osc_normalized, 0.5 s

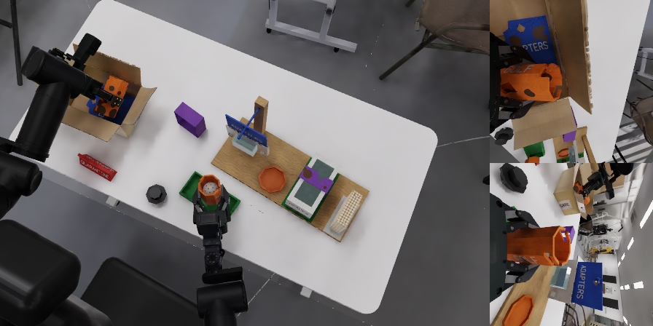R 424 -76 97, 81 54 -24, 55 -83 0, 56. L 521 309 103, 25 -45 -85, -15 -89 43, 56. Camera 188 -314 1340, 27 15 -95, 49 -87 0

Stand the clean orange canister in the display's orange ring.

[0.000, 0.000, 0.000, 0.000, 0.000, 0.000, 0.14, -0.006, -0.001, -0.168, -0.004, 0.004, 0.001, 0.14]
